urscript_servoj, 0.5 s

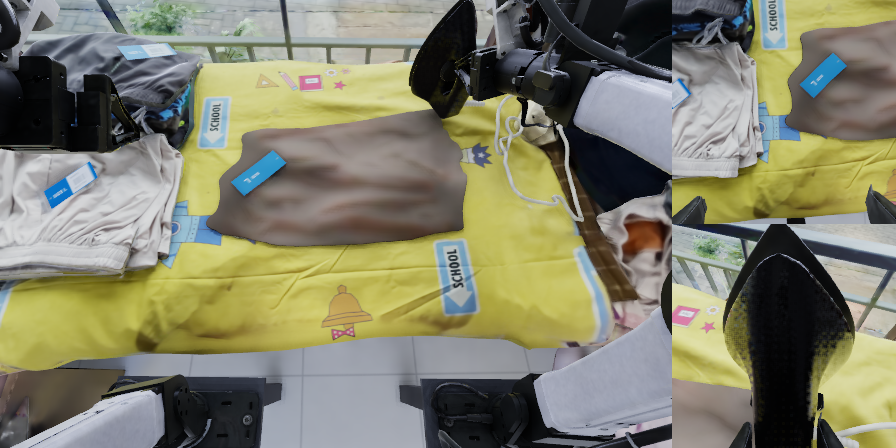R joints -3 105 74 -3 -20 -12, 524 -202 170, 80 31 -52, 35 -94 -1, 35. L joints 12 78 98 -85 7 11, 275 268 300, 44 -3 -90, -1 -100 3, 92. Camera 56 14 562, 41 1 -91, 1 -100 -1
servoj([-0.0604, 1.8297, 1.2844, -0.0479, -0.3538, -0.2170]) # right
rq_move(158) # right
servoj([0.2111, 1.3639, 1.7132, -1.4845, 0.1284, 0.1926]) # left
rq_move(0) # left

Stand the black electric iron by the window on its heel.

servoj([0.0334, 2.0708, 1.5704, -0.0783, -0.2347, -0.1391]) # right
rq_move(255) # right
